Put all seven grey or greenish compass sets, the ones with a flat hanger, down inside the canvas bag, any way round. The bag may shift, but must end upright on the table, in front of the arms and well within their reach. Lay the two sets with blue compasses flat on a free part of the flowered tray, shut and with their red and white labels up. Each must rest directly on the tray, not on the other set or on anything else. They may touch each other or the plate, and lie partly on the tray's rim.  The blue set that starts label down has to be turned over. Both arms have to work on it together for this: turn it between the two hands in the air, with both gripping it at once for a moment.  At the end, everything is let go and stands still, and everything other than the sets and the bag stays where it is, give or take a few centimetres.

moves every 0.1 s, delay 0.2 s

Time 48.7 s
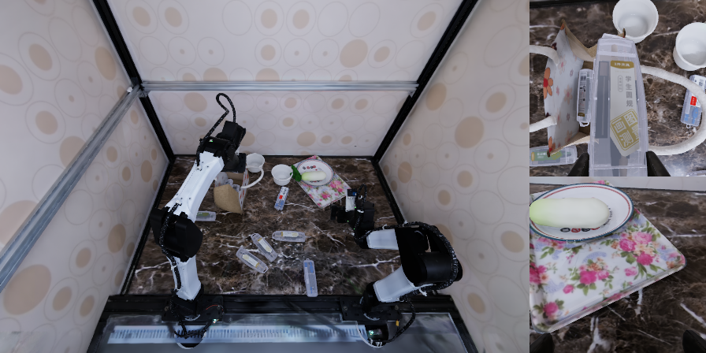C550 R589707386495549587600499506095 L472660397504587549600500492038

L490499490494503501490
L496495491497502500490
L497493493
L496492495
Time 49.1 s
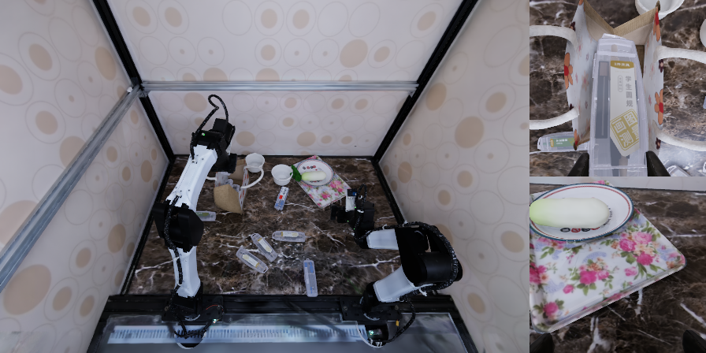C550 R589707386495549587600499506095 L465664397502592538599501490038

L496492496
L496491496
L496491496
L496491496
L496491497
L496491497
L496491497
L496491497
L496491497
L496491497
L496492497
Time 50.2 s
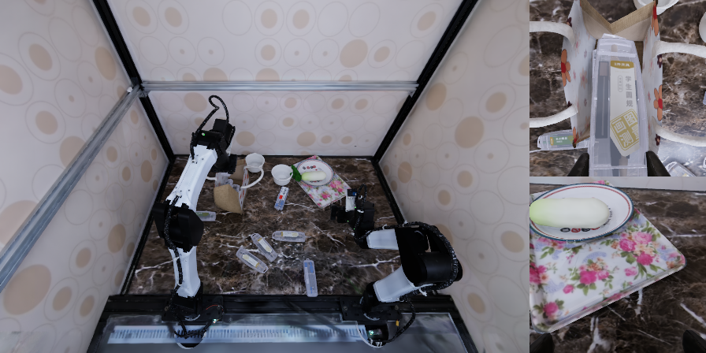C550 R589707386495549587600499506095 L465664396503593537599501489038

L497494497
L497494497
L497494497
L497494497
L497494497
L497494497
L497494497
L498494498
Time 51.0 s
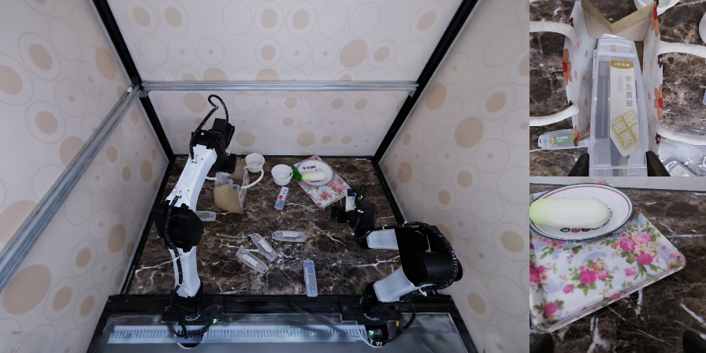C550 R589707386495549587600499506095 L465664396503593537599501489038

L499493499
L500494499
L500495499
L500496499
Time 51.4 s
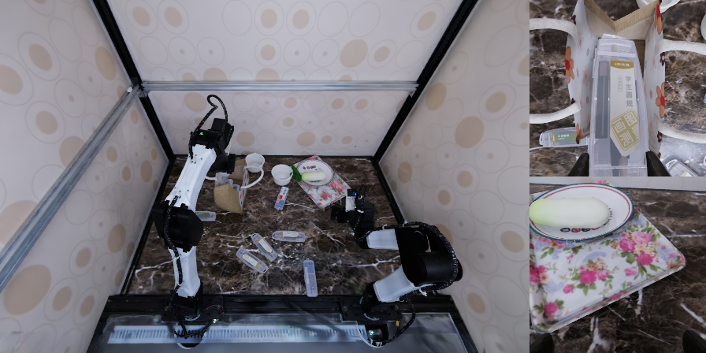C550 R589707386495549587600499506095 L464663396503593537599501490038

L500496499
L500500501499501500490
L500504502497503500490
L501513507495505500490
L503527511493507501490
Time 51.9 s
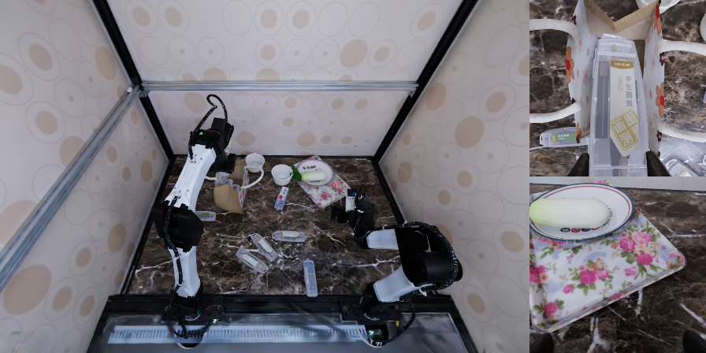C550 R589707386495549587600499506095 L464663396503593537599501489038

L504538513491509501490
L506540513491510501490
L506537514492510501490
L506534514494509501490
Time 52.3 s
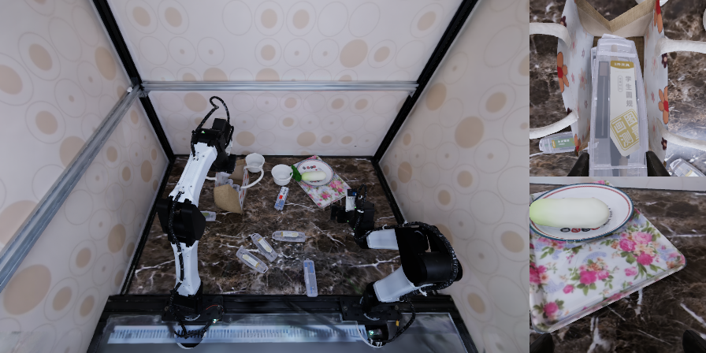C550 R589707386495549587600499506095 L465669398504595531599501484038

L506533513495509501490
L506534511495509501490
L505533511495508501490
L504533510495507501490
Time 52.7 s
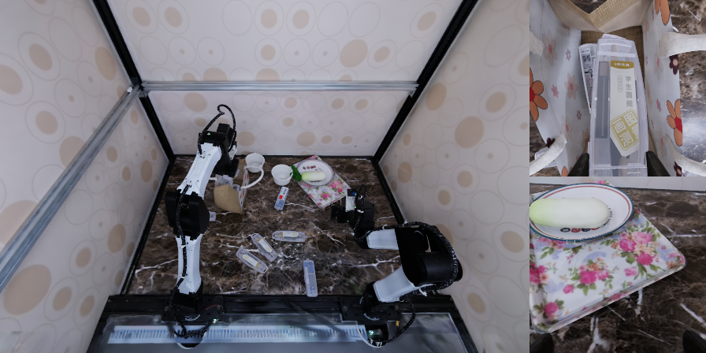C550 R589707386495549587600499506095 L466679402505597524597501475038

L503524507496505501490
L503519506497505500490
L503516506498504500490
L503514505499503500490
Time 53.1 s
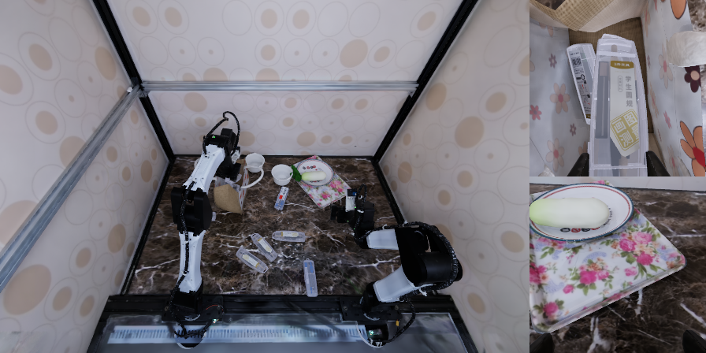C550 R589707386495549587600499506095 L467687403505598518595501470038

L503517504498503500490
L503517503497503500490
L502520502496503501490
L502520501496503501490
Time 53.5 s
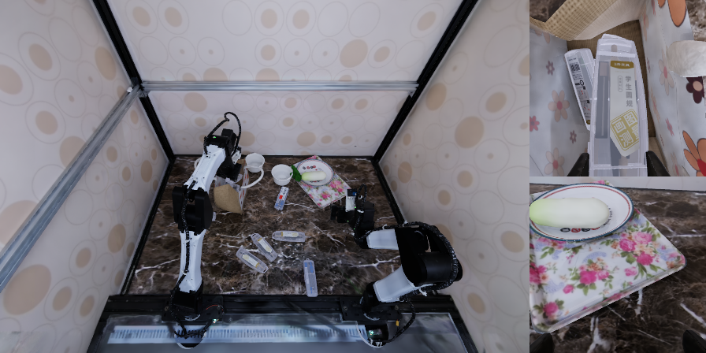C550 R589707386495549587600499506095 L467688405506598519594501467038

L502518502497502500490
L502516502497502500490
L503516502497502500490
L502516501497502500490
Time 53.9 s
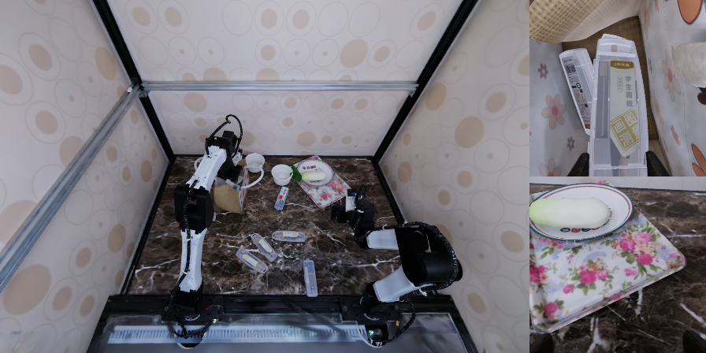C550 R589707386495549587600499506095 L467692405505598517594501465038

L502513501
L502509501
L502509500
L502509499
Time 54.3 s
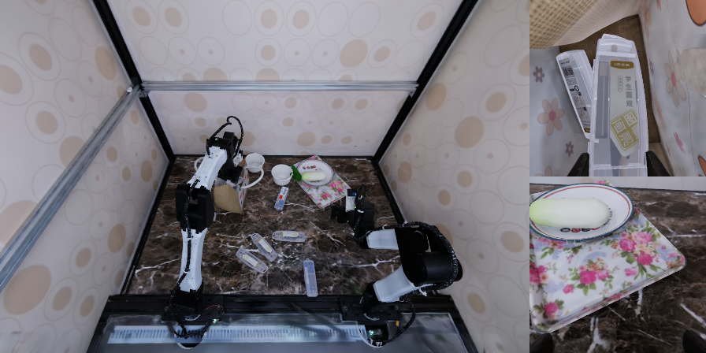C550 R589707386495549587600499506095 L467693406505599516593501464038

L502509499
L502509499
L502509498
L502509498
L502509498
L502509498
L501509498
L501509498
L501509498
L501509498
L501509498
L501508498
L501507499
L501505499
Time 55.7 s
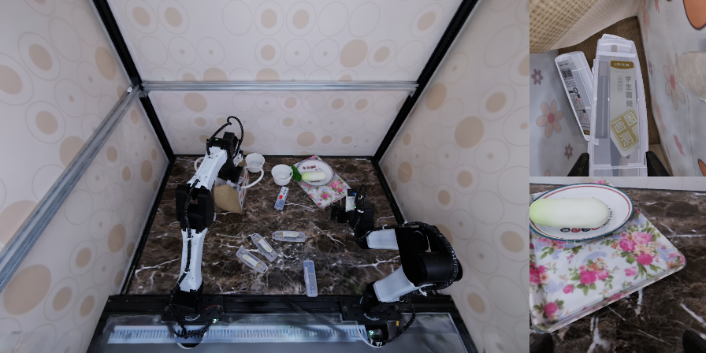C550 R589707386495549587600499506095 L468694406506599516593500463038

L501505499
L501505499
L501505499
L501505499
L501505499
L501505499
L501505499498500500514
L500505499498500500512
L500504499499500500509
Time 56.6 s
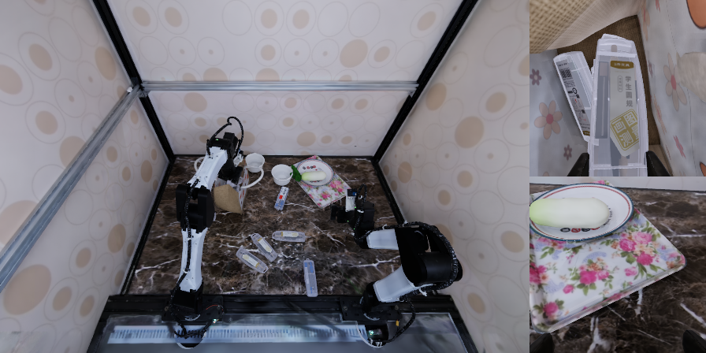C550 R589707386495549587600499506095 L468695406506599515593500463039

hold
hold
hold
hold
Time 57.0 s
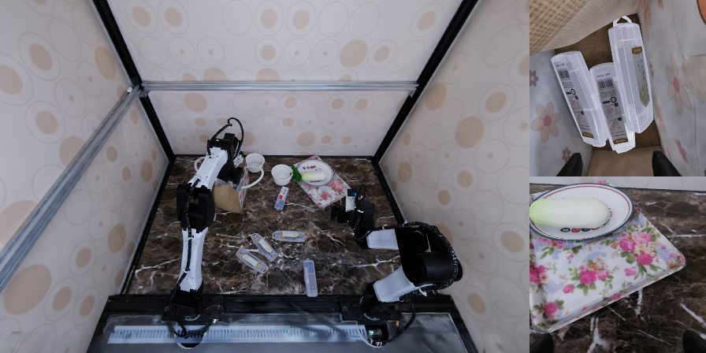C550 R589707386495549587600499506095 L468696406506599515593500463050

hold
L500493498500499500500
L499486497502498500500
L498470494504495499500
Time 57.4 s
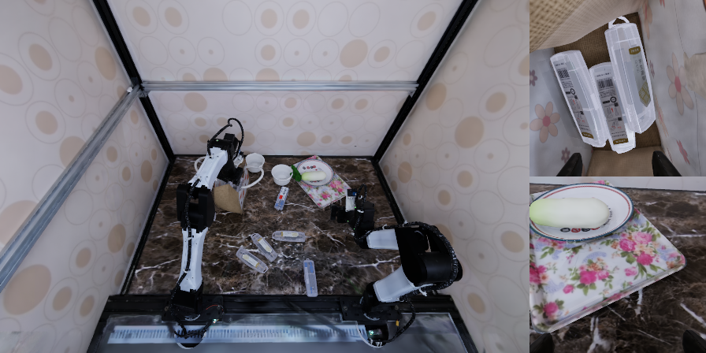C550 R589707386495549587600499506095 L468696406506599514593500463050

L497455492507492498500
L496441487510490497500
L496432484512489496500
L503439468511498492500
L511453454509507489500
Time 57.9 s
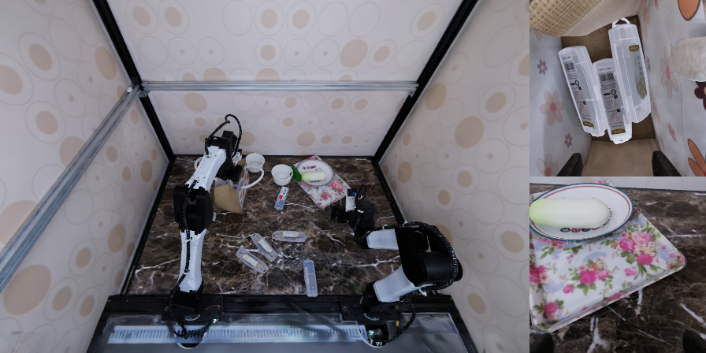C550 R589707386495549587600499506095 L467688404507598518595500468050

L522470446507518486500
L531474451510525484500
L540482459512530482500
L545489462512532482500
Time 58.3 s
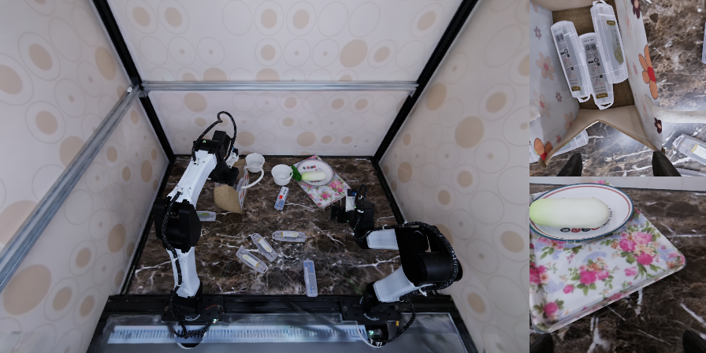C550 R589707386495549587600499506095 L469677388517596522593492463050

L550497466513534482500
L553500469513535482500
L553504473514535482500
L554505477514535482500
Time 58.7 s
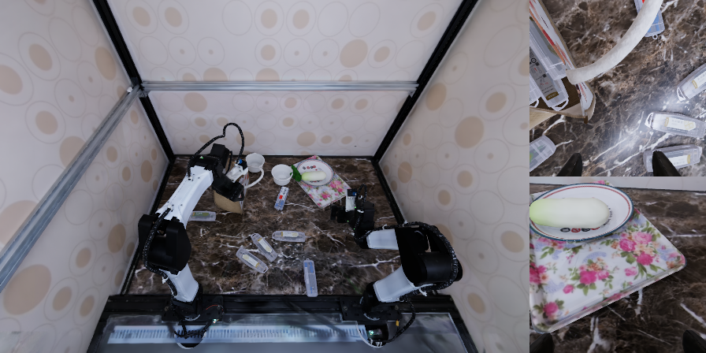C550 R589707386495549587600499506095 L479679374538591518576481438050

L556509478514535481500
L557511480514535481500
L558515481514535480500
L558520483513535479500
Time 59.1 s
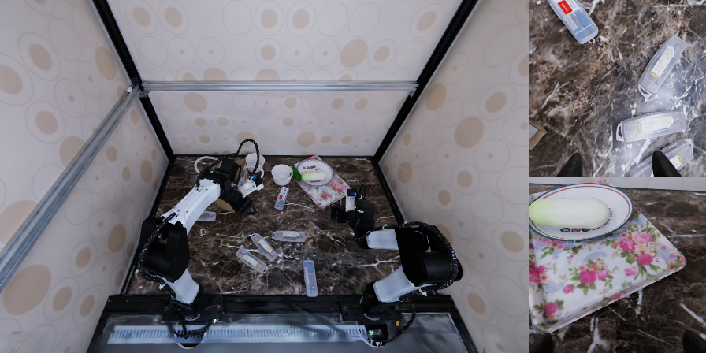C550 R589707386495549587600499506095 L493686364555583508549476416050

L556528486511533480500
L552532487510530481500
L541530491509523484500
L530527495508516487500
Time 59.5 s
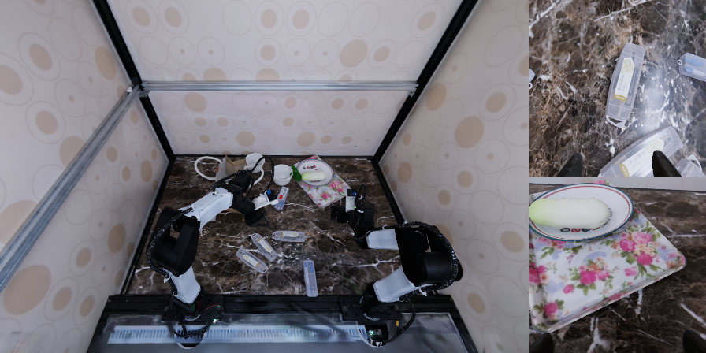C550 R589707386495549587600499506095 L509696357568573493516477404050

L520518499507510490500
L514511500505506492500
L511503500504505493500
L510498499503504494500
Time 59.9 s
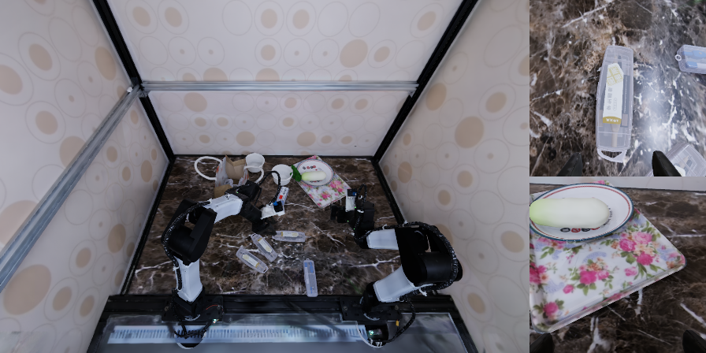C550 R589707386495549587600499506095 L515707355572568486500480402050

L508497498501503496500
L507497496500503497500
L506498495499503497500
L506498495499503497500
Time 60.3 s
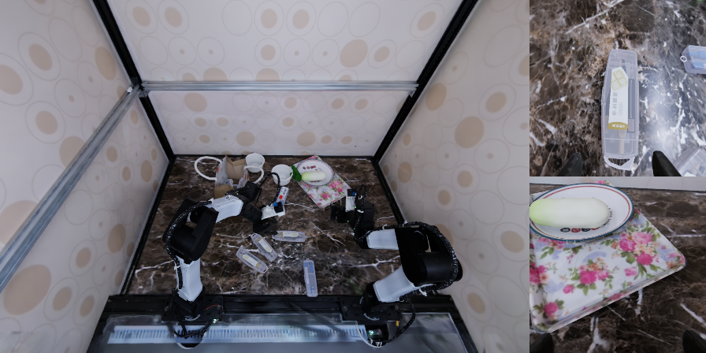C550 R589707386495549587600499506095 L516708356574567488498484401050

L506498495499503497500
L506498495499502497500
L506498495499502497500
L506498495499502498500
L506498496499502498500
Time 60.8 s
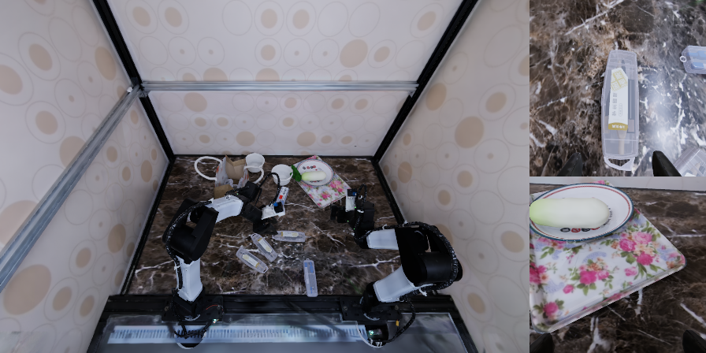C550 R589707386495549587600499506095 L516708356574566488498484401050

L506497496499502498500
L506497496499502498500
L506497496499502498500
L506497496499502498500
L506497496499502498500
L505498496499502498500
L504498498
L502498500
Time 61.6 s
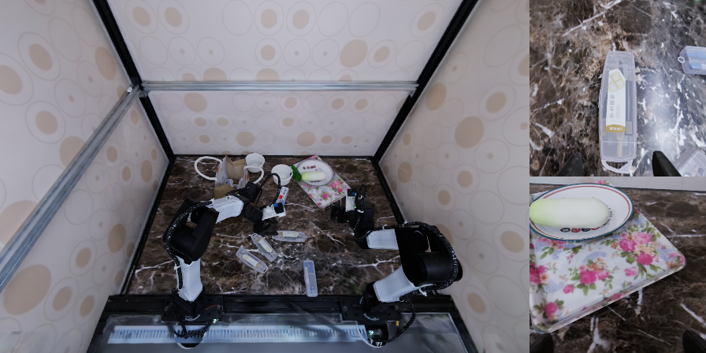C550 R589707386495549587600499506095 L517708355574566487496484401050

L502499500
L501499500
L501499501
L501499501
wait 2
L503503500500500499517
L504507500500500499517
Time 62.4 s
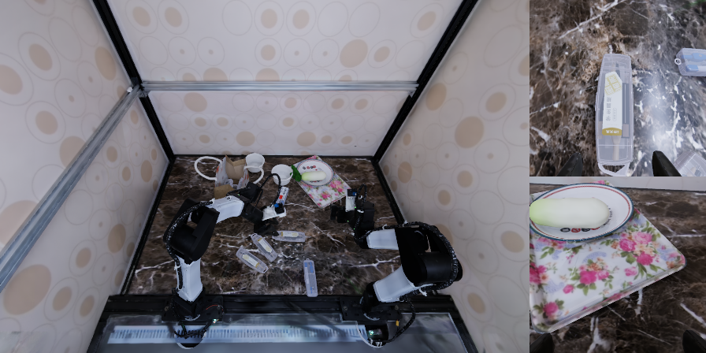C550 R589707386495549587600499506095 L518708355574565486496483401050

L507514499500500499510
L507519498
L506518497
L505515499
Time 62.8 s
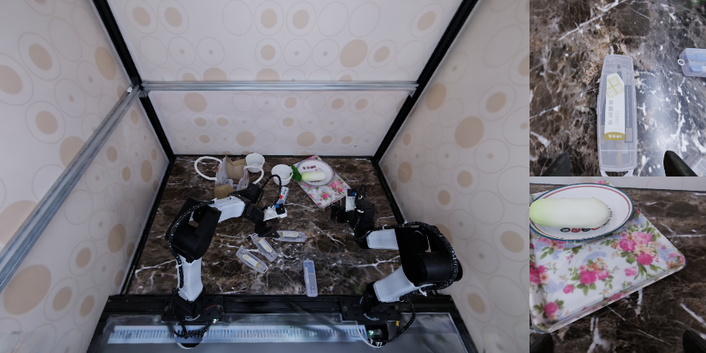C550 R589707386495549587600499506095 L519710355575565486495484401066

L504512500
L504511500
L503512499500500500500
L503511499
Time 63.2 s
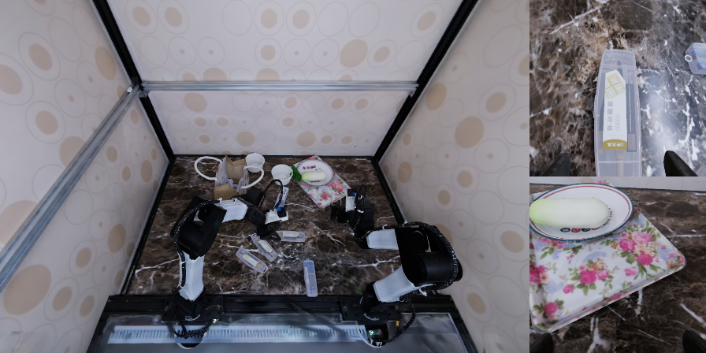C550 R589707386495549587600499506095 L521714355575564485494484401066

L502511499
L502510498
L502509498
L501507498
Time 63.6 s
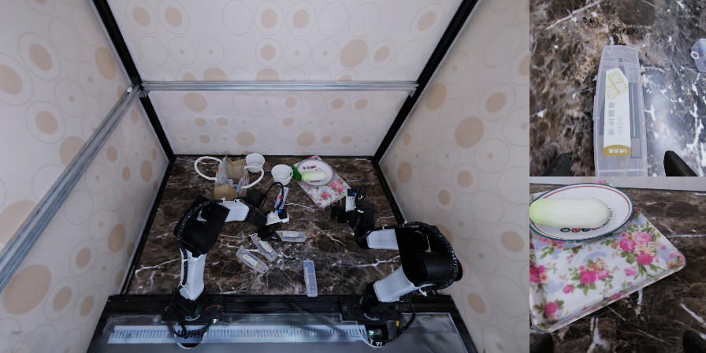C550 R589707386495549587600499506095 L522717354575564485494484401066

L500505499
L499504499
L498504498
L498504498
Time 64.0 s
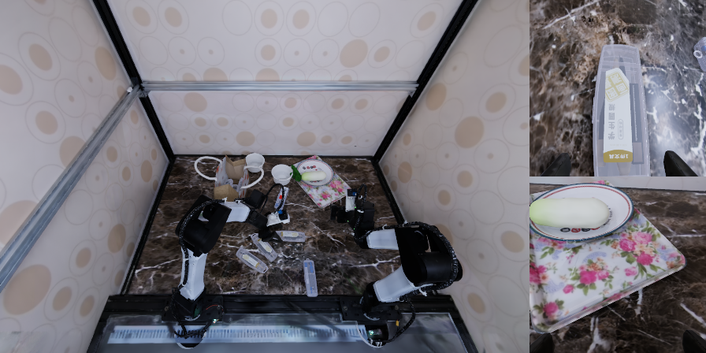C550 R589707386495549587600499506095 L523718354575564485493485401066

L498504498
L498504498
L498503498
L498504498
L498503499
L499503499
L499503499
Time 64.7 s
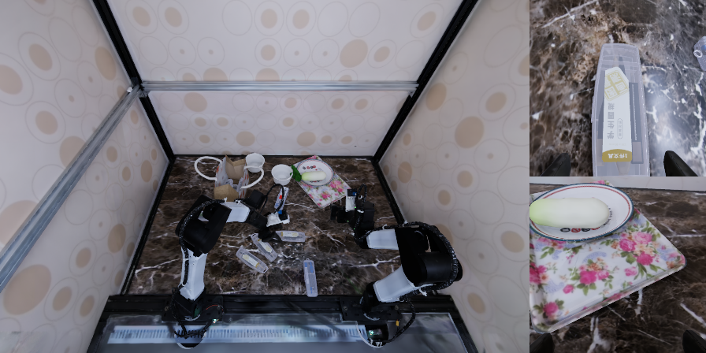C550 R589707386495549587600499506095 L522719354576564485494484401066

L499503499
L499503499
L499503499
L499502499
L499502499
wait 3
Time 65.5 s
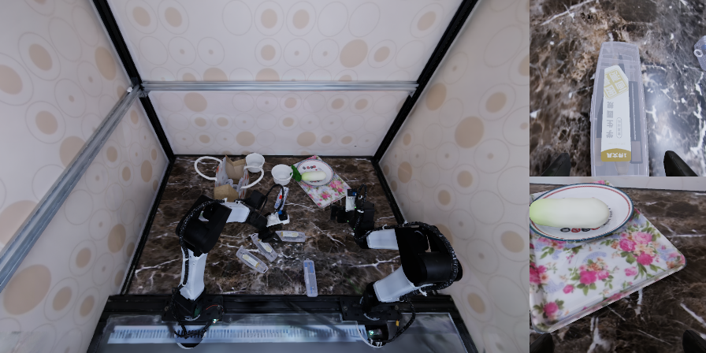C550 R589707386495549587600499506095 L522719354575564485494484402066

hold
L500500501500500501460
L500500501500500501460
L499500501500500501476
L499500501500500501487
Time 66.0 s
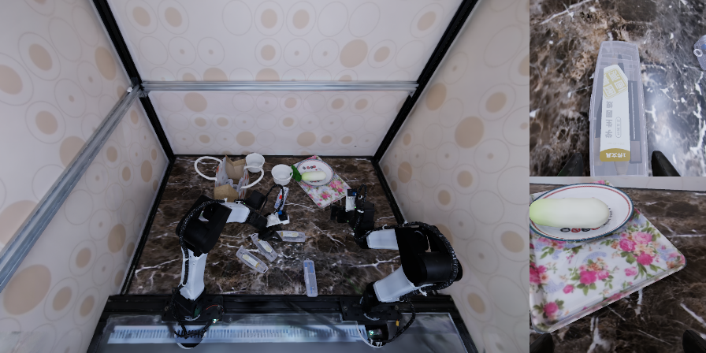C550 R589707386495549587600499506095 L522719354575564485494484402043

L499500501500500501487
L499500501500500501487
hold
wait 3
L500493501
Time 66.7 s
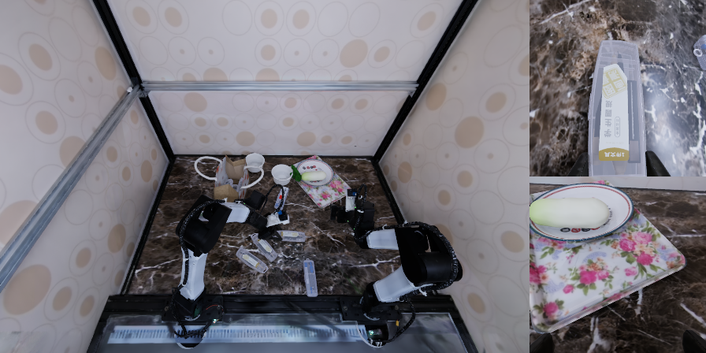C550 R589707386495549587600499506095 L522719354575564485494483402038

L500486501
L496471503500497501490
L493457505501495501490
L481440511500487504490
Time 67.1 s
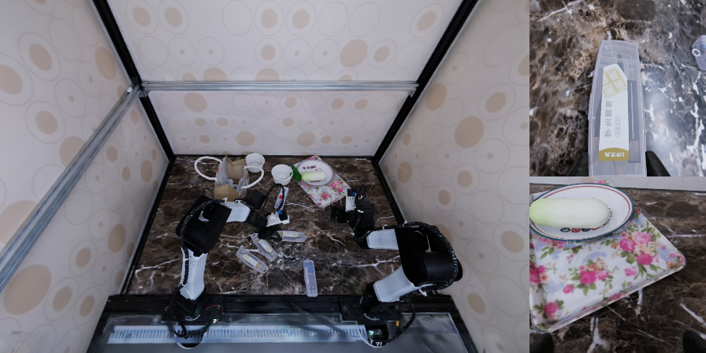C550 R589707386495549587600499506095 L522719353574565483495481402038

L473429518499481505490
L461425523498473507490
L454428524496469509490
L452432519495467509490
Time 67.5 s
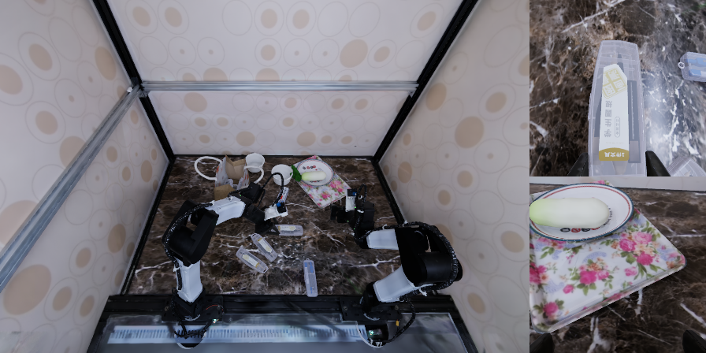C550 R589707386495549587600499506095 L517704356572569491506480402038

L453433517494466509490
L454432515496466507490
L454430515498466506490
L455428514501467505490
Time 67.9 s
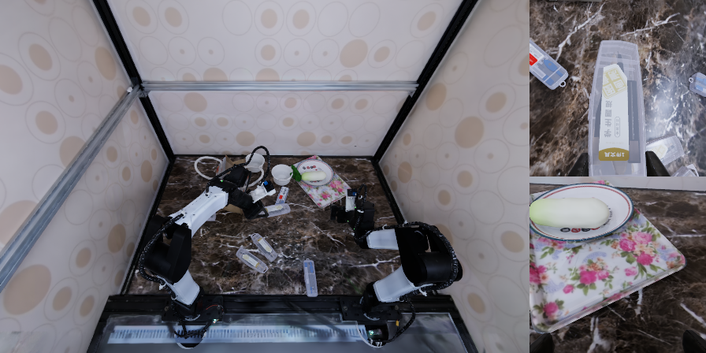C550 R589707386495549587600499506095 L503684364565576510538480410038

L456426513503467504490
L456438519503466505490
L454450525501464506490
L453473534498463508490
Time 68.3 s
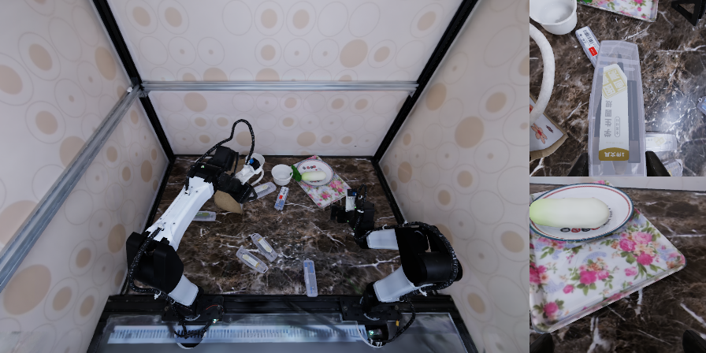C550 R589707386495549587600499506095 L491663370554579530565484426038

L453491543494462509490
L455512548491463511490
L455520550491464512490
L460518544493469511490
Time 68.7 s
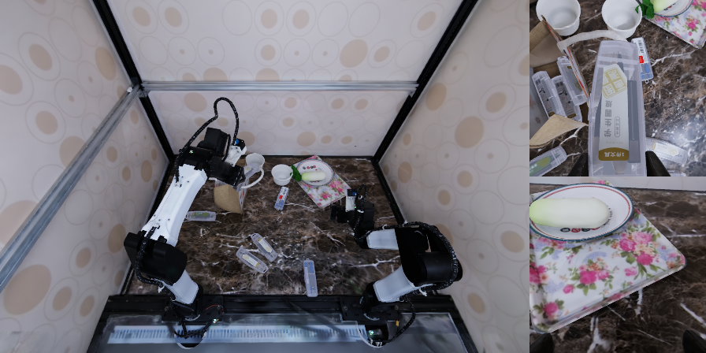C550 R589707386495549587600499506095 L479654381534584543587489452038

L464513538496473510490
L472506528499480508490
L478502520500485506490
L484496512502490504490
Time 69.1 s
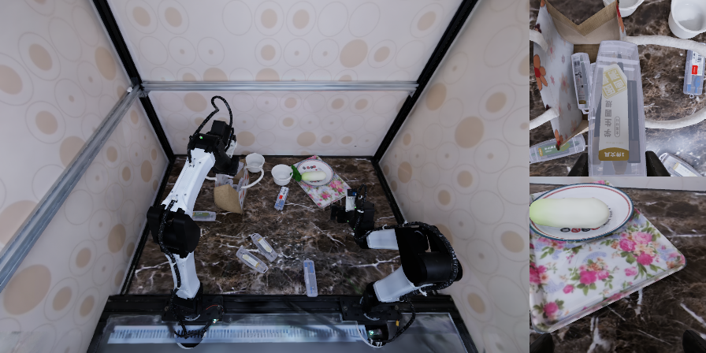C550 R589707386495549587600499506095 L469663394513592538597496478038

L488493508504493502490
L491491505504495501490
L492491506505496501490
L493491506505496501490
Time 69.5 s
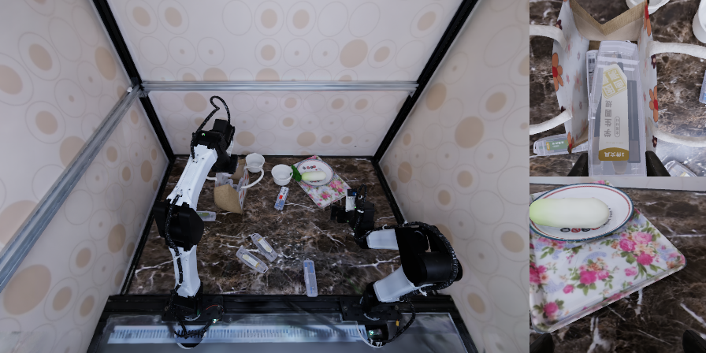C550 R589707386495549587600499506095 L467665397506593536599499485038

L493491506505496501490
L493491506505496500490
L494491506505497500490
L494491506505497500490
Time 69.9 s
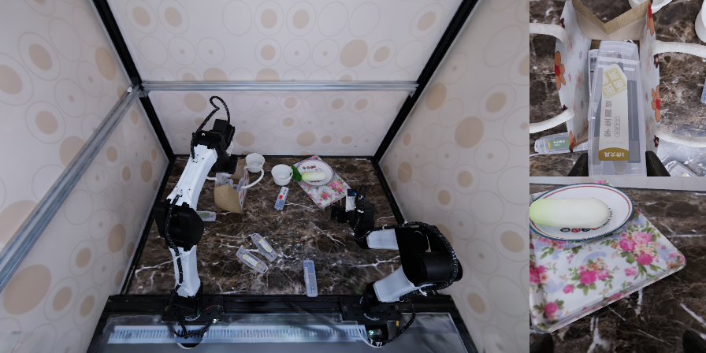C550 R589707386495549587600499506095 L466665397505593536599500486038

L494491506505497500490
L494491506505497500490
L494491506505497500490
L494491506505497500490
L495491506505497500490
L496491505504498500490
L498492503504499500490
L499493502503500500490
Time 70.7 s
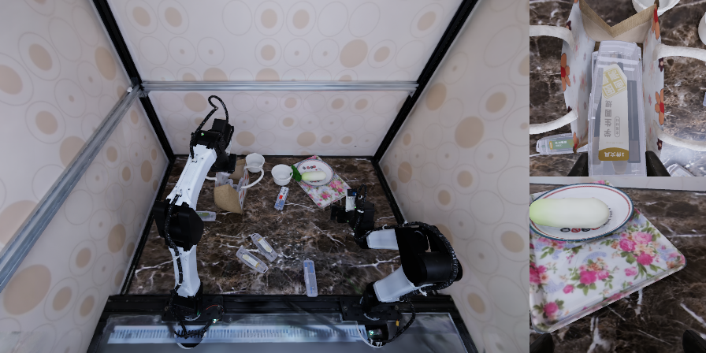C550 R589707386495549587600499506095 L465665398504593538599500488038

L500493502
L500493501
L500493501
L500493501
L500493501
L500493501
L500493501
L500493501
L500493501
L500494500
L500494500
